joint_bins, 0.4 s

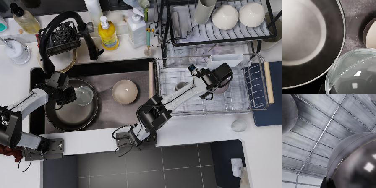R joints -62 102 88 -62 1 -92, 182 -574 343, 11 -23 -97, 47 -84 26, 2. L joints -25 91 43 -32 15 -38, 233 70 206, 5 -31 -95, 18 -93 31, 6. Camera -105 -261 1447, 26 -1 -97, -9 -100 -2

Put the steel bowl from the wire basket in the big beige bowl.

142 94 146 96 123 109 0 140 118 119 125 131 140 0
